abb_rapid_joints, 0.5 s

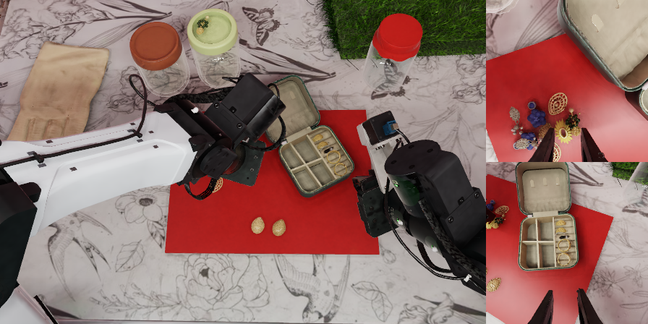R joints 41 62 25 -11 10 14, 234 -133 89, 60 32 -73, 42 -91 -5, 26. L joints -46 104 62 -30 -13 -25, 292 62 41, 36 -6 -93, -30 -95 -6, 26. Camera -1 4 720, 39 6 -92, 2 -100 -6
T_ROB_R: MoveAbsJ [40.7,62.3,25.3,-10.9,9.7,14.2], vmax, fine, tool0;
T_ROB_R: g_MoveTo 25.5;
T_ROB_L: MoveAbsJ [-45.8,103.8,62.0,-30.3,-12.8,-25.0], vmax, fine, tool0;
T_ROB_L: g_MoveTo 26.4;

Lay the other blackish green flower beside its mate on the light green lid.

T_ROB_R: g_MoveTo 25.7;
T_ROB_L: MoveAbsJ [-46.2,103.5,62.2,-29.6,-12.9,-25.3], vmax, fine, tool0;
T_ROB_L: g_MoveTo 26.0;
